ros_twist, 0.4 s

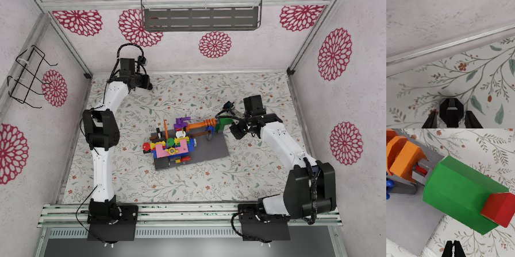R 340 -199 123, 36 31 -88, 66 -75 0, 0. L 652 220 79, 66 -22 -72, -31 -95 0, 28. Camera -42 -35 905, 44 1 -90, -1 -100 -2

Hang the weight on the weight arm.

right_twist: {linear: {x: 0.000, y: 0.000, z: 0.000}, angular: {x: 0.00, y: 0.00, z: 0.00}}
right_gripper: {position: 0.000}
left_twist: {linear: {x: -0.001, y: -0.001, z: -0.002}, angular: {x: 0.00, y: 0.01, z: 0.01}}
left_gripper: {position: 0.000}
